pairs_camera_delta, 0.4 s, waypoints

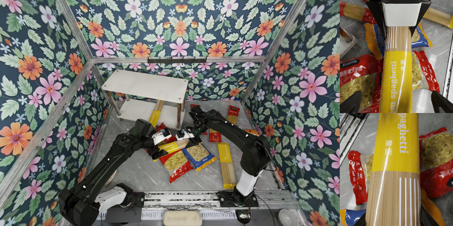R 85 174 804, -57 68 47, -36 -72 60, 55. L -36 173 736, 65 27 71, 35 72 -60, 92. Camera 897, -1 -63 -78

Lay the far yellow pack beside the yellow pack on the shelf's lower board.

R: position x=+1 y=+0 z=+2 rotation rx=+0.0 ry=+0.4 rz=-0.1 grip=-40 | L: position x=+8 y=+6 z=+12 rotation rx=-0.2 ry=+0.1 rz=+0.9 grip=+2
